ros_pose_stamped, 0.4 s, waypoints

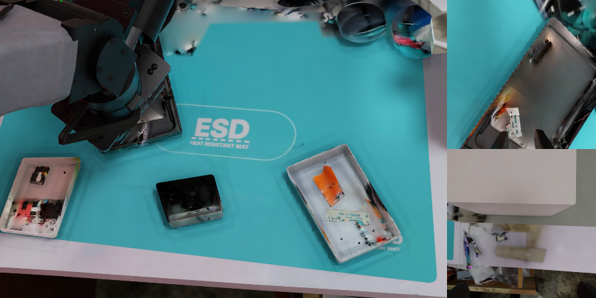R 276 -355 316, 46 2 -89, 0 -100 -2, 92. L 396 199 34, 37 17 -91, 78 -59 21, 24. Camera -2 -6 703, 45 12 -88, 6 -99 -11
right_pose: {position: {x: 0.2757, y: -0.3551, z: 0.3160}, orientation: {x: -0.971, y: 0.003, z: -0.238, w: 0.011}}
right_gripper: {position: 0.0920}
left_pose: {position: {x: 0.3962, y: 0.1995, z: 0.0340}, orientation: {x: 0.865, y: 0.455, z: 0.210, w: 0.011}}
left_gripper: {position: 0.0240}

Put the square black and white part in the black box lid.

right_pose: {position: {x: 0.2757, y: -0.3551, z: 0.3162}, orientation: {x: -0.971, y: 0.003, z: -0.238, w: 0.011}}
left_pose: {position: {x: 0.3940, y: 0.2102, z: 0.1007}, orientation: {x: 0.893, y: 0.377, z: 0.239, w: 0.053}}
left_gripper: {position: 0.0234}
